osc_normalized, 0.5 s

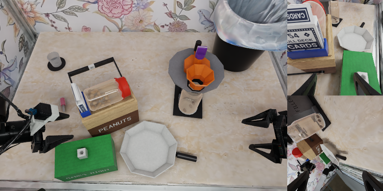R 217 -302 121, 28 73 -62, -61 -37 -70, 92. L 214 238 170, 33 -79 -51, -93 -36 -5, 64. Camera 3 -1 710, 51 3 -86, 3 -100 -2

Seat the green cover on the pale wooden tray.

[0.000, 0.000, 0.000, 0.000, 0.000, 0.000, -0.96, -0.168, 0.004, -0.092, 0.183, 0.067, -0.106, -0.13]
